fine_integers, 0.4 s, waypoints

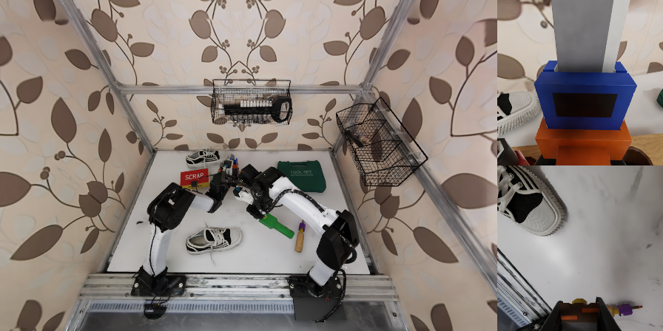R 229 -81 181, 3 11 -99, 85 -52 -4, 30. L 507 33 112, 94 -31 -16, -32 -95 0, 36. Camera -123 -57 912, 63 1 -77, 1 -100 -1
22883,-8108,18104,-26663,-14893,-1183,2956,50672,3347,11199,22207,-3556,18790,3588

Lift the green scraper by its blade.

23344,-8119,18507,-27117,-14040,-1119,0,50681,3331,11305,22210,-3568,18785,5034
